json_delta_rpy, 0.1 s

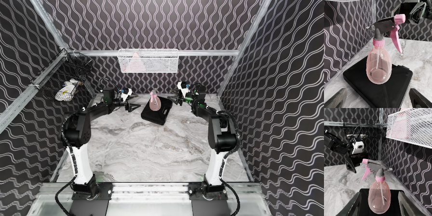R 498 -118 253, 33 94 0, 94 -33 2, 55. L 507 108 179, 28 -94 -17, -96 -29 0, 92. Camera -56 -62 799, 63 0 -78, 0 -100 0

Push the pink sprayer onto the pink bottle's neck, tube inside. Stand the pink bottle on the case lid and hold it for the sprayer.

{"right": {"position": {"x": 0.0, "y": 0.1, "z": -0.8}, "grip": 0.60}, "left": {"position": {"x": -0.1, "y": 0.0, "z": -0.5}, "grip": 1.00}}
